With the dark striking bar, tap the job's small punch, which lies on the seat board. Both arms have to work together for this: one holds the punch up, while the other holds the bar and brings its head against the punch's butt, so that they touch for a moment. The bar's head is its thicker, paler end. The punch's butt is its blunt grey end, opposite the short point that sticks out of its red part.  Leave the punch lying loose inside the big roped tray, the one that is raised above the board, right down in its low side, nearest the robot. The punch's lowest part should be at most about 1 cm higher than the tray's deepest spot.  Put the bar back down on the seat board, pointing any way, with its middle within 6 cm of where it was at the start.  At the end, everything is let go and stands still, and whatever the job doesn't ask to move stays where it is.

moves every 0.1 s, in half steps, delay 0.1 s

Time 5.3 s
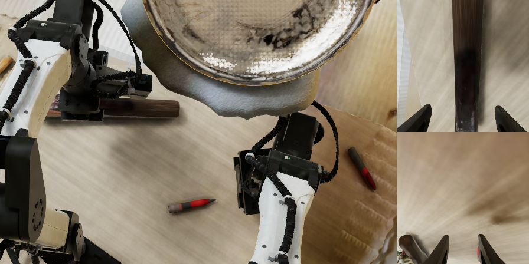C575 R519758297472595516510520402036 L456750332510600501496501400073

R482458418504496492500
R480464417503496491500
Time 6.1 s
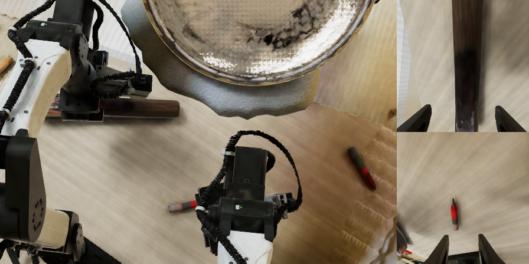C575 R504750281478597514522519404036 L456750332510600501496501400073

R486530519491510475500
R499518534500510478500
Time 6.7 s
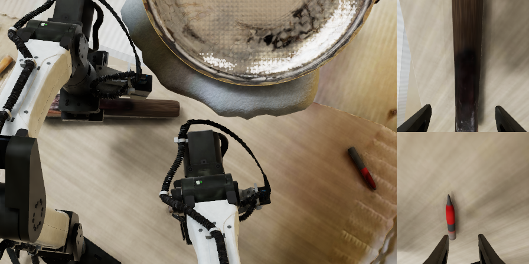C575 R498756282487599502522505403036 L456750332510600501496501400073

R508508533508504487500
R507508532507502488500
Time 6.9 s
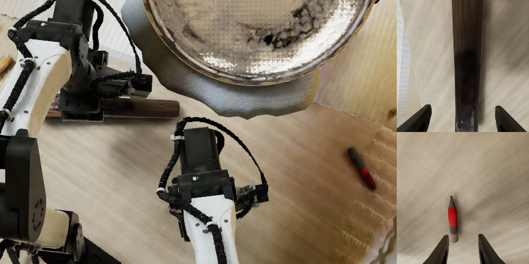C575 R498757283489599502522504403036 L456750332510600501496501400073

R507508532507502488500
R509504528508502490500
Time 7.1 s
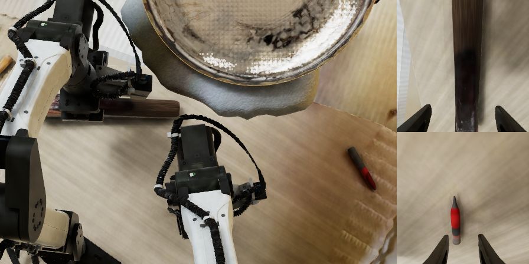C575 R497758284490599501522503403036 L456750332510600501496501400073

R511502524508502490500
R513500520509502492500
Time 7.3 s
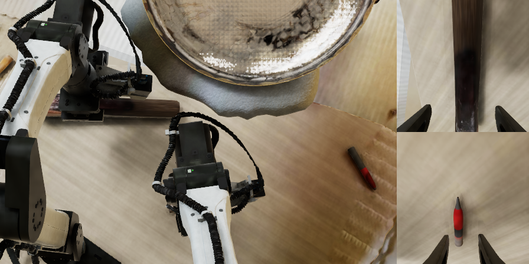C575 R497759285490599500522503403036 L456750332510600501496501400073

R513498520509502492500
R512498518509502492500
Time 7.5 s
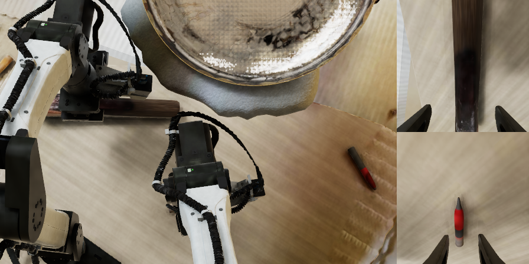C575 R497759285490599500522503403036 L456750332510600501496501400073

R512498518509502492500
R510498515509502492500
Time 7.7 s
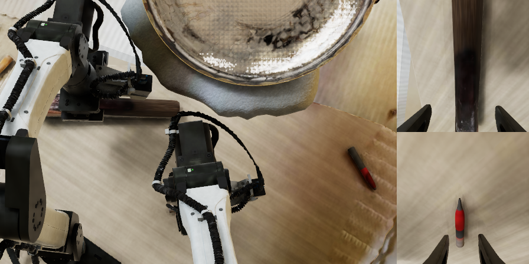C575 R497759286491600501522503403036 L456750332510600501496501400073

R508498512506502494500
R504498507
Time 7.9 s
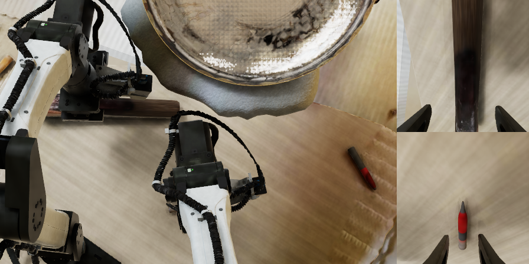C575 R498759287493600503522505403036 L456750332510600501496501400073

hold
hold
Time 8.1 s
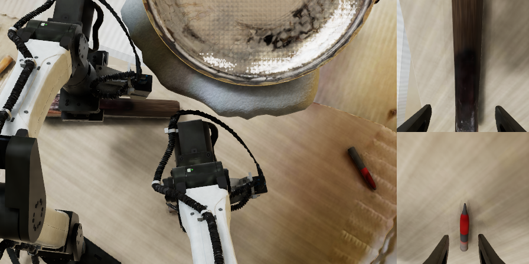C575 R499759287494600504522505402036 L456750332510600501496501400073

hold
hold
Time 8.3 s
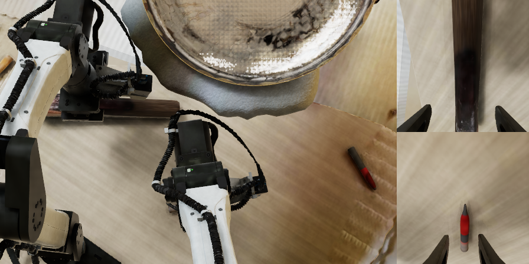C575 R499759287494600504521505402036 L456750332510600501496501400073

R497508499 L508502497499498506500
R496516498497502502500 L516506494496498512500
R495524496494502502500 L514526493496498512500
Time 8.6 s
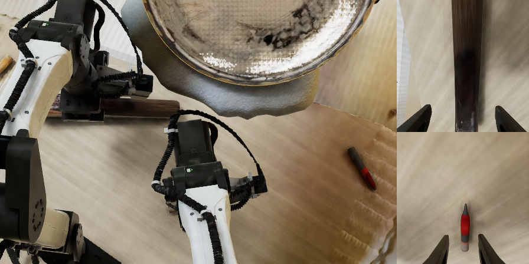C575 R499759287494600504521505402036 L456750332509600501496501400073

R496530493491502501500 L505544497497496509500
R494530492492502503500 L496552501497494507500
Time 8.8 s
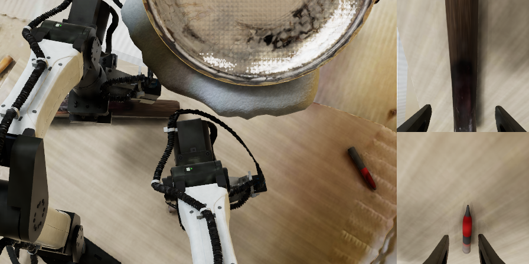C575 R498760288494600504521505402036 L459752331506600499495499400073

R496526491492502503500 L494550506
R496522491492502503500 L499536513
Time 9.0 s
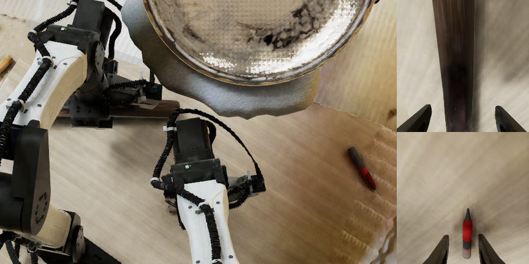C575 R498761288495600503520504402036 L458756329504600496496496400073

R496522486492502503500 L500526514507498500500
R496518486492502503500 L500516514506500498500
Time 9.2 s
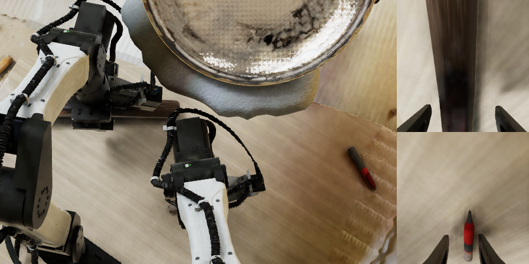C575 R498762288495600503520504402036 L458759329503600496496496400073

R496514486493500504500 L501510512
R497512485492500503464 L499508510503500501460
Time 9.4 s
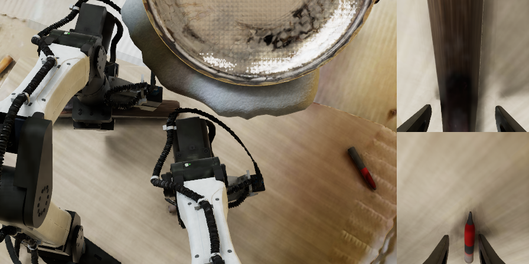C575 R498763289495600503520504402036 L458760330503600497497497400073

R497512485493500504464 L500506507503500501460
R497512485493500504485 L499506506503500501460
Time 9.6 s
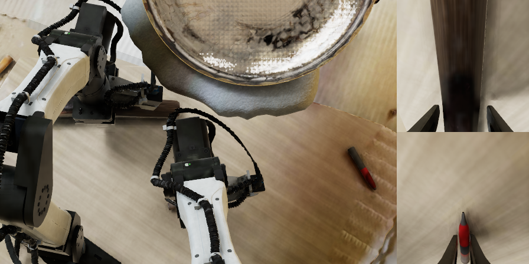C575 R498763289495600503520504402013 L458760331503600498497498400044

R497512485493500504489 L499504503500500500466
R497512485493500504489 L499504503500500500466
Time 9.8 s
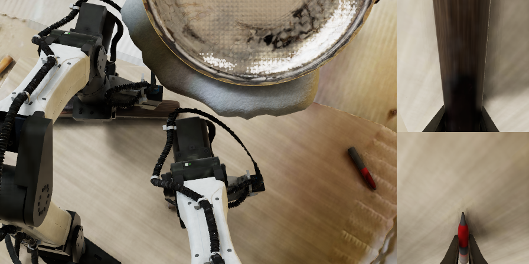C575 R498763289495600502520503402012 L458760331503600498497498400034

R497510485495500503489 L499504503500500500466
R497504485 L499490503500492500490
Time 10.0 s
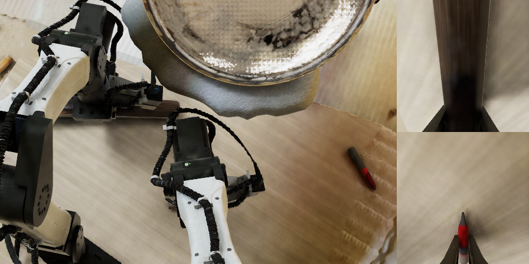C575 R498763289495600502520503402012 L458760331503600498497498400034

R497498485 L499476503499486498490
R494488484 L498460501499470498490
R492480484497502502490 L500444500496456498490
R483468482 L499434498495448496490
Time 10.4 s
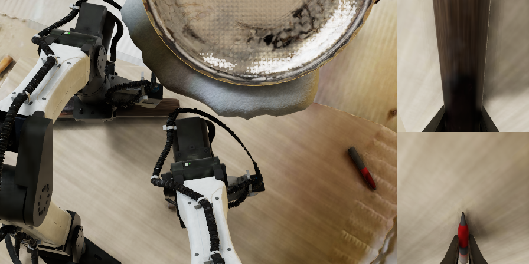C575 R498763289495600502520503402012 L458760330503600497502497400034

R477458480499506503490 L501424502497446495490
R468446481502506503490 L503424501498444494490
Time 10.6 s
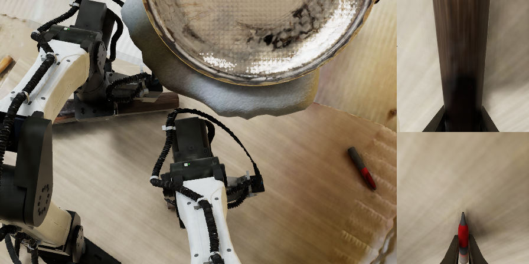C575 R497763288495600502519503402012 L458758330503600495513495401034

R464436490507510503490 L502422496497442492490
R464430500508512502490 L502422496499440491490
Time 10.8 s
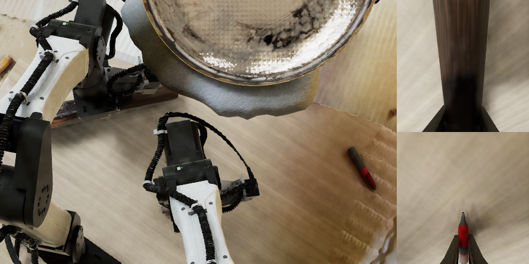C575 R495761286494600501519502402012 L458755330503600494525493404034

R464426507509514503490 L502422496499440491490
R465424512509514503490 L504424495499440491490
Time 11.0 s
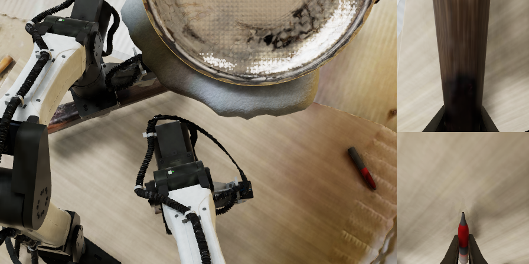C575 R492758286494600502517503401012 L457753330504600493538492408034

R469424511509514503490 L504424495499440491490
R470424513508514504490 L504426495499438491490
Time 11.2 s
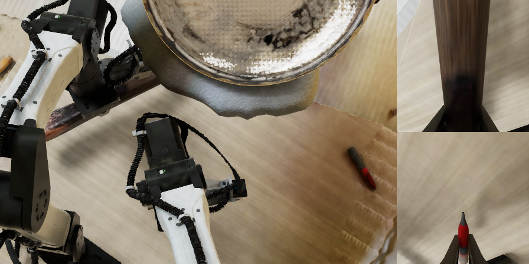C575 R489754287493600504514505401012 L457750330505600492550491414034

R473424513508514504490 L503426493499438491490
R474422515508514504490 L504426492497440492490
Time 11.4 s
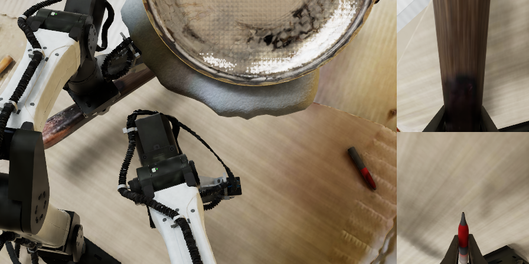C575 R487750288492600506512507401012 L457748329506599491561489422034

R474422515508512504490 L504424492497440492490
R475424517508512504490 L503426491497440492490
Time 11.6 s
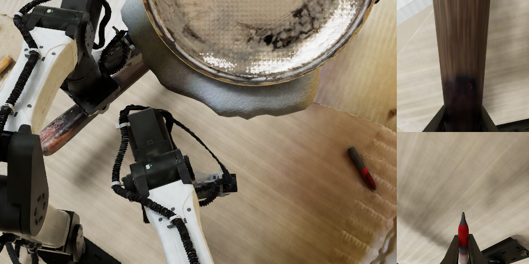C575 R485746290492599507509508401012 L457746329507599490571488431034

R478426517505512504490 L504426488497440492490
R480430516503512505490 L503426486497440492490
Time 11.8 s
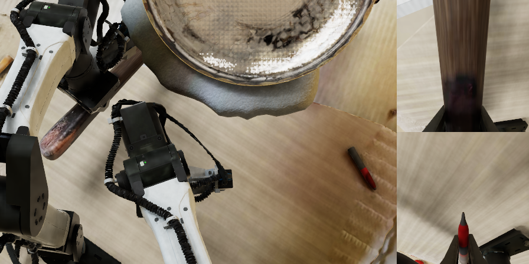C575 R483742292491599510506510401012 L457743329508599489580487441034

R481436515502510503490 L503426486497440492490
R482446509499510503490 L503426486497440492490
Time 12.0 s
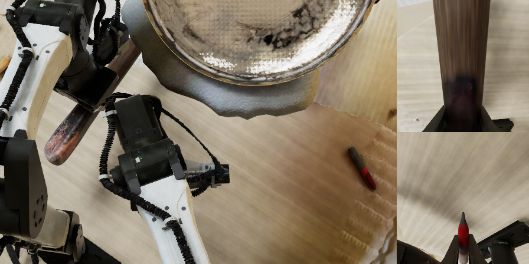C575 R481737295490599512503513401012 L457741328509599489587487452034

R481452508497508502490 L503426483496440493490
R483454507498508504490 L505428482496442493490
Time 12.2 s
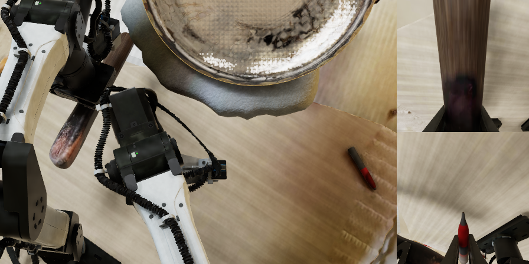C575 R480734296489599513501513401012 L456739328510599488593486465034

R486456507499508503490 L504430481496442493490
R488460503499506503490 L502434482497450492490
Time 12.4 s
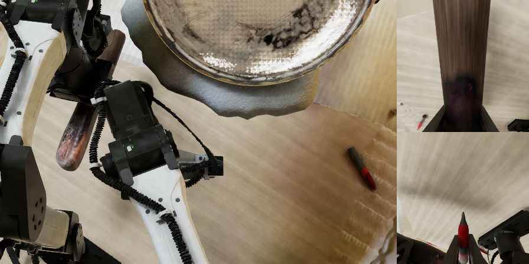C575 R479732297489599513499513401012 L456737327511599487596486477034

R488462503 L503436483498456494490
R490470499 L504442488503470493490
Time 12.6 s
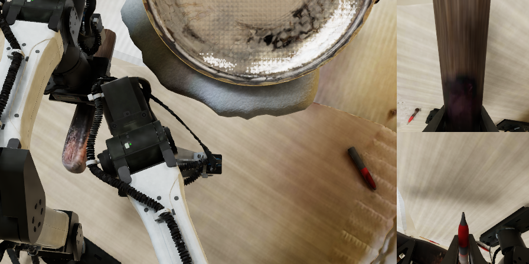C575 R478730298489598513498513401012 L456735326512598486598486489034

R493476497 L505448489504480492490
R496482493 L506452491504488492490
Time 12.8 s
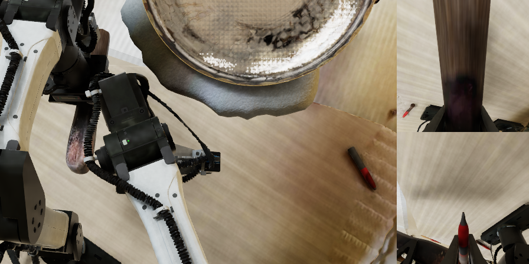C575 R478729299488599513498513401012 L456734326513598486599486495034

R495482496 L504454492507490493490
R495482496 L506454494507492493490
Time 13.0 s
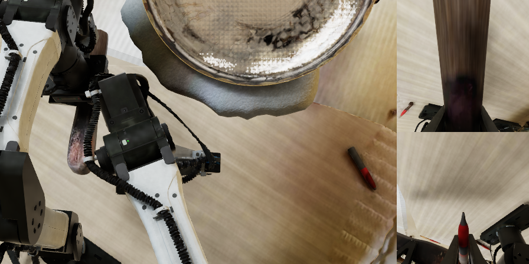C575 R478729298489599512497512401012 L456734326513598486599486497034

R493482497 L506456494507494493490
R494484499 L504460495507496493490
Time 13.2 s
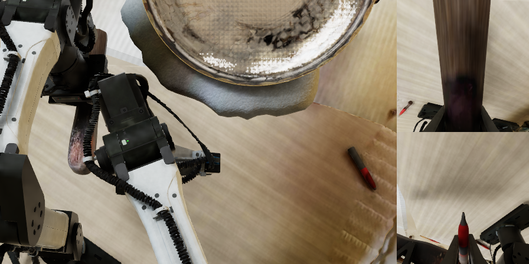C575 R478728298489599512497512401012 L456732325514598487599486498034

R497488499 L504476495504498495490
R499492498 L501492494
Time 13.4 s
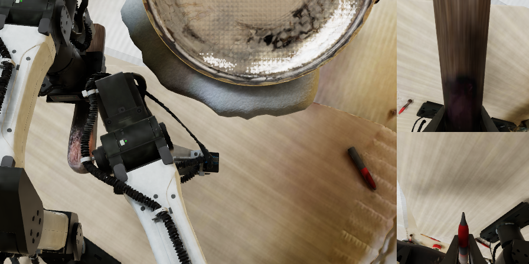C575 R477727298488599512497512401012 L456729325516598490599484499034

R502496499
hold
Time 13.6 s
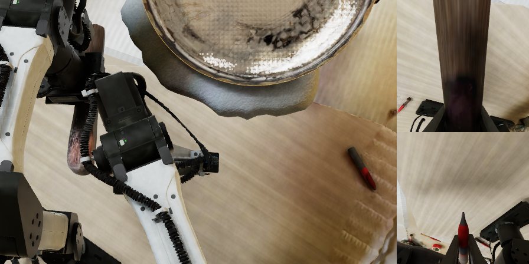C575 R477727298488599512497512401012 L456728324517598489599483499034

L501504504
L501504504
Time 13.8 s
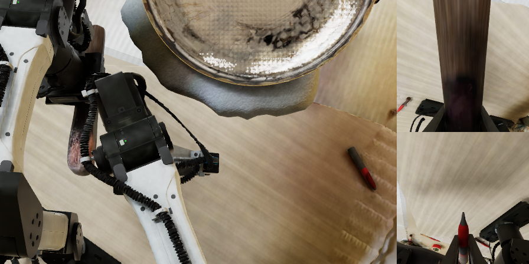C575 R477727298488599512497512401012 L457728324517598489599483499034

L501504504
L501502504
L501502504
L499502503
L499502503
L499502503
L499502503
L499502503
L499502503
L499502503
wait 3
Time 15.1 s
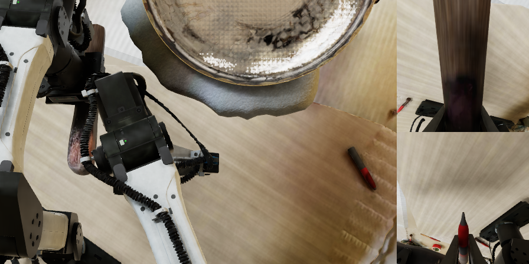C575 R477727298488599512497512401012 L457728325517598490599483499034

hold
L506504498
L511506498
L514506496
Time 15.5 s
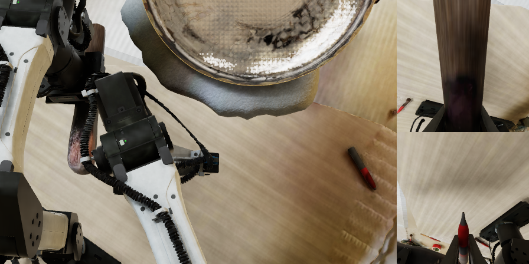C575 R477727298488599512497512401012 L457728325517598490599483499034

L516508494
L519510489
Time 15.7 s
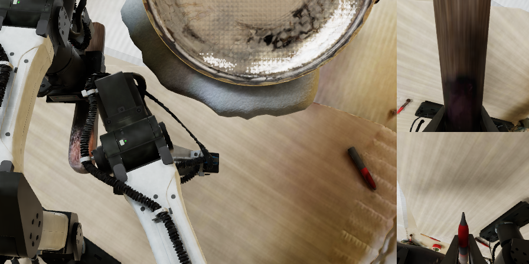C575 R477727298488599512497512401012 L457728325517598491599483500034

L519510489
L520512487
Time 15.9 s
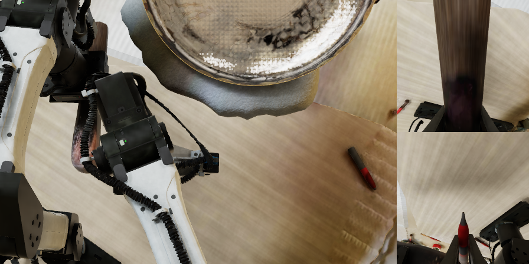C575 R477727298488599512497512401012 L458728326517598491599483499034

L520512484
L519514485
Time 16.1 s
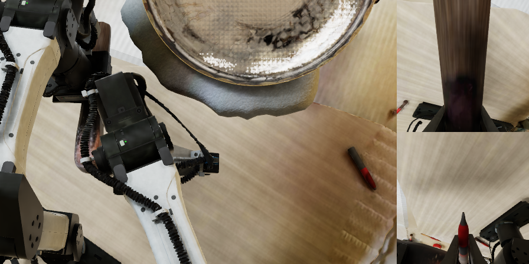C575 R477727298488599512497512401012 L459729325517598491599483499034

L520510487
L521508488
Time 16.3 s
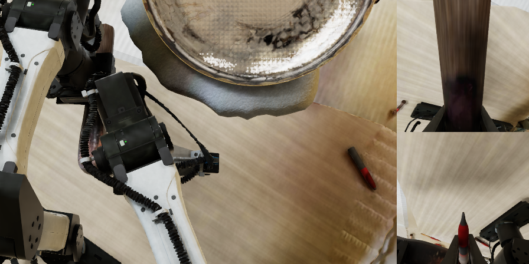C575 R477727298488599512497512401012 L460729325517598491599483499034

L521508488
L523508487
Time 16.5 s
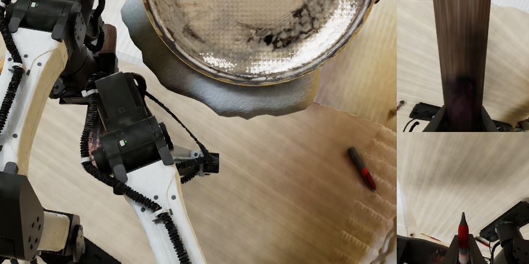C575 R477727298488599512497512401012 L462729325516598491599483499034

L523508487
L524508489
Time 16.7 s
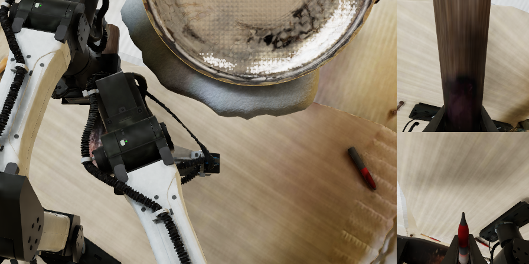C575 R477727298489599512497512401012 L462729325516598491599484498034

R500500500500500500490 L500500500500500500490
R500500500 L500500500
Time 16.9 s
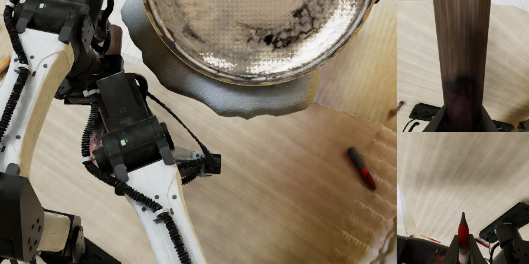C575 R478727297489599512497511401012 L463729325515598491599485497034

hold
hold
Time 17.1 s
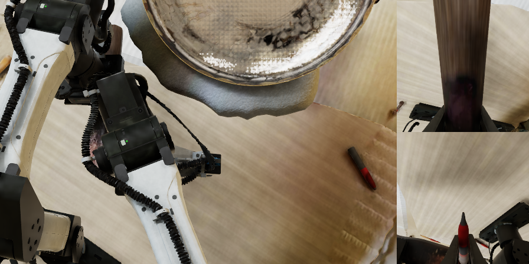C575 R478727297489599512497511401012 L463729325515598491599485497034

R514474503504502499490 L490502499500502500490
R530448502509504499490 L477504501
R532444501509504499490 L475504502501502502490
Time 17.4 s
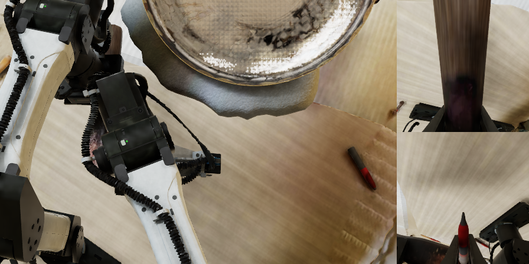C575 R478725298489598513496513401012 L463729325515598491599485497034

R548440492507504496490 L475514502502504503490
R558448485504504492490 L476524504504508507490
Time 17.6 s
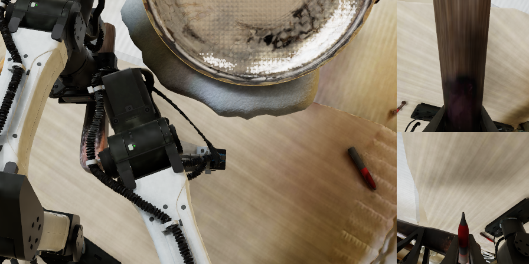C575 R479719300487597520494519402012 L461729326515598492599484499034

R567448484505506489490 L470534506506508508490
R570442487508506490490 L471544507508508512490
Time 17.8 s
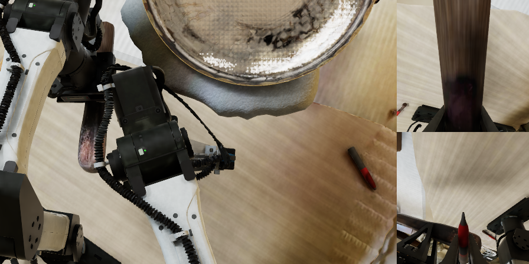C575 R483714300487596523492522403012 L460731326515599493599484498034

R573438490509506489490 L476548511509508513490
R573440494511506488490 L481550515512510514490
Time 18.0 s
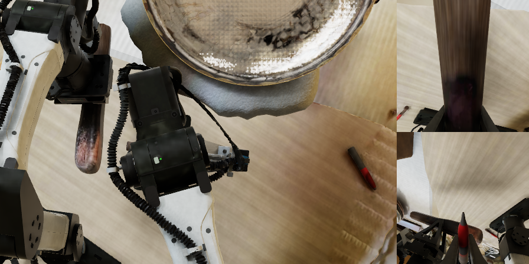C575 R486710300487596526490525404012 L458733326514599493599485498034

R574444496510508486490 L486550519512510514490
R574444499510508486490 L492552520513510516490
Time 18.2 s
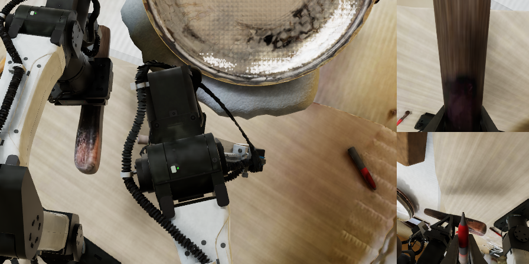C575 R492702301487594533487531406012 L457737327512599495599488497034

R573444502512508485490 L492552520510508515490
R571442505513510484490 L495556518510508515490
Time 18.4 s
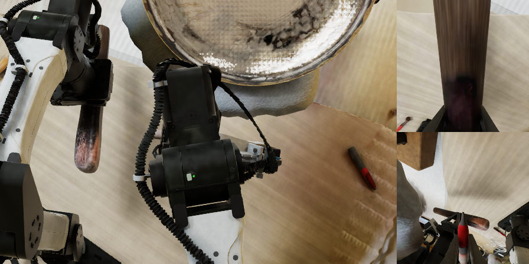C575 R496696301489592537484535408012 L457740329510599498599490496034

R570442511513510484490 L497558517507508514490
R568440515513510484490 L497560517507506514490
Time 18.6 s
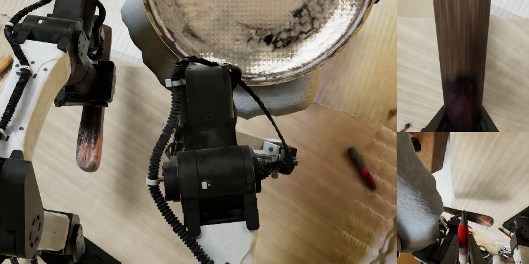C575 R501690302491590542482541410012 L457743330508600500599492494034

R562446528512514482490 L496556515507506514490
R557456542511516481490 L496552515507504514490
